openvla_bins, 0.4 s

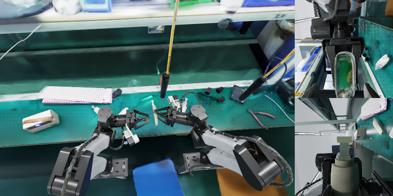R 43 73 756, -97 -18 14, 3 53 85, 34. L -3 97 735, 100 -6 4, 0 50 87, 57. Camera 895, 0 -48 -88

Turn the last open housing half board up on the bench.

128 128 128 128 129 127 84 128 128 128 128 128 128 157
